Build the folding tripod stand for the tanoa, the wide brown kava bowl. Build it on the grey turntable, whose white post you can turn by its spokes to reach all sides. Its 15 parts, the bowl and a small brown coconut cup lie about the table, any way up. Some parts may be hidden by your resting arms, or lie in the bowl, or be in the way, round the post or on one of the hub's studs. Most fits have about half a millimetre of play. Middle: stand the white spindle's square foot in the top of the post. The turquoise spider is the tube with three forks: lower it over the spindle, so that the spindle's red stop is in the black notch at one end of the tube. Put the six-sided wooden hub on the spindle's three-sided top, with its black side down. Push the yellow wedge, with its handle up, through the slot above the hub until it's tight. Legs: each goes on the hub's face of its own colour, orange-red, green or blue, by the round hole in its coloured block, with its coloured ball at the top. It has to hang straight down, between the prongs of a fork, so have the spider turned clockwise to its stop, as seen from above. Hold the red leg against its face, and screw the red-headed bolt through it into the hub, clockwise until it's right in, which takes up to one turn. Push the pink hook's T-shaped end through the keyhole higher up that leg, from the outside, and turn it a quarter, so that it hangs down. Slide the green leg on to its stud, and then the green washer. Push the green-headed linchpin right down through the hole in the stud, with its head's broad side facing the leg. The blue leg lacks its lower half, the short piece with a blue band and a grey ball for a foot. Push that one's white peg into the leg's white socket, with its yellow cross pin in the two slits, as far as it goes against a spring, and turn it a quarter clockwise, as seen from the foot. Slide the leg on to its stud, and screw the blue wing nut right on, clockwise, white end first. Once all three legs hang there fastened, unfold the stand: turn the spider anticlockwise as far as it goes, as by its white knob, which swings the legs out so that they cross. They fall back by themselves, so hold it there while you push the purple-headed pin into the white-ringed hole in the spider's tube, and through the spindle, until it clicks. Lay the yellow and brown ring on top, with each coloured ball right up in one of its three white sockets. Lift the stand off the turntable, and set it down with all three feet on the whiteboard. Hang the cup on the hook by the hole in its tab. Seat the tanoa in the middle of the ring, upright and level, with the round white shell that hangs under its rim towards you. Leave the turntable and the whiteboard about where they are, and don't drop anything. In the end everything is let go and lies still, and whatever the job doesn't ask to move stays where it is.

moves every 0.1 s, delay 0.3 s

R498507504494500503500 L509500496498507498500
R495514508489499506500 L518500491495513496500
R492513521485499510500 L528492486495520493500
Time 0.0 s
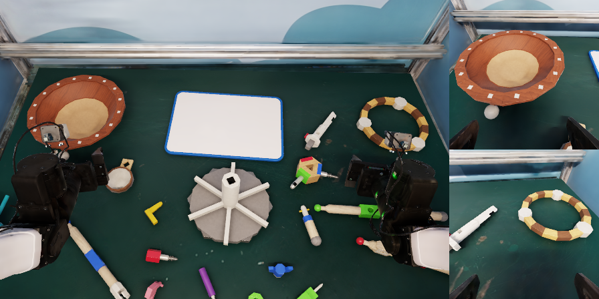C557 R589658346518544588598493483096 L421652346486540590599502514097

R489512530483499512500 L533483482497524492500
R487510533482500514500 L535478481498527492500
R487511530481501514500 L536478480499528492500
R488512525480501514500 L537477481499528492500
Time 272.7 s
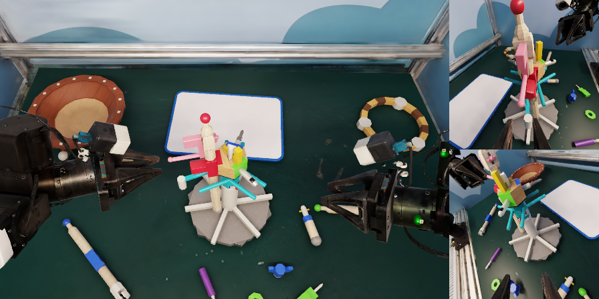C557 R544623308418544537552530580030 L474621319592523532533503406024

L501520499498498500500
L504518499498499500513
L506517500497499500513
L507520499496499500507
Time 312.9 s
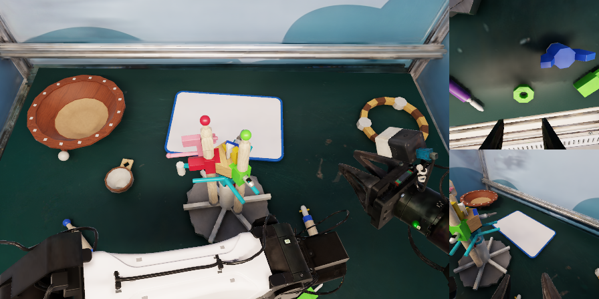C557 R552613318445529578580491560030 L516662274500600499599500484042

L503498500
L503498500
L503498500
L503498500
L502499500
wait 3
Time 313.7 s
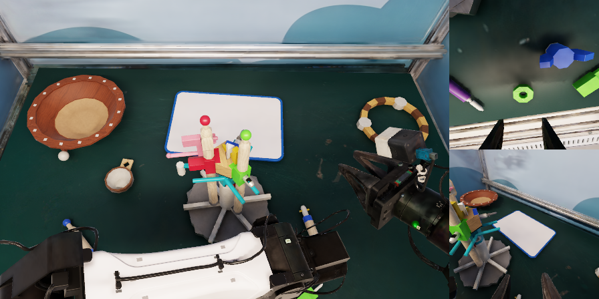C557 R552613318445529578580491560030 L516662274500600499599500484042

L504509500501501498500
L508517501502503496500
L508517500502503497500
L503522500
L501521500
L499520499
L499518499501501501500
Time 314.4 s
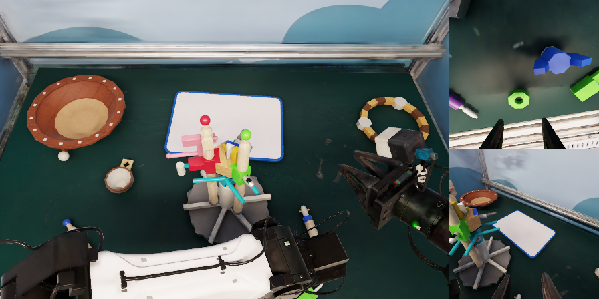C557 R552613318445529578580491560030 L518665275502600500599498483042

L499516499
L498515499
L497514499
L497513499
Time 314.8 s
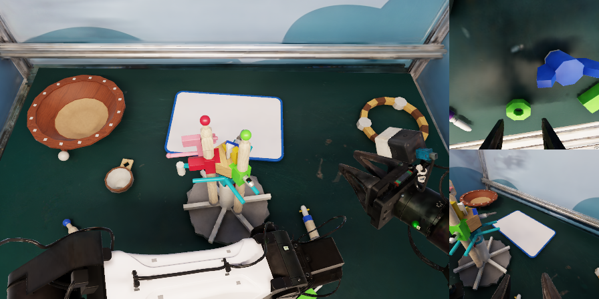C557 R552613318445529578580491560030 L518669275502600500598498483042

L497514499501501501500
L496512498
L497510499
L497507499
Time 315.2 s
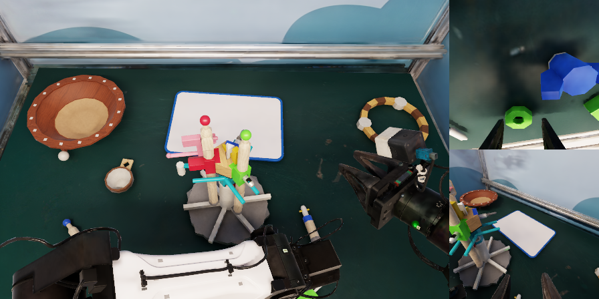C557 R552613318445529578580491560030 L518672275502600499598498483042

L497506499
L497506499
L496506499
L497504499
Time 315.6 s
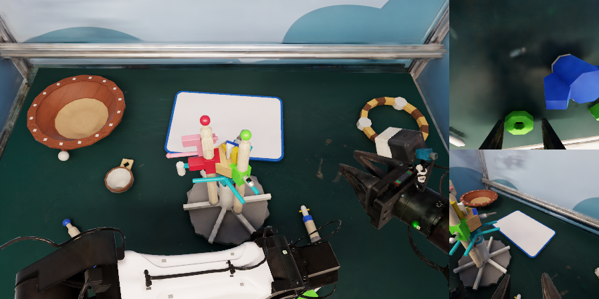C557 R552613318445529578580491560030 L518674275502600499599498483042

L499502499
hold
hold
hold
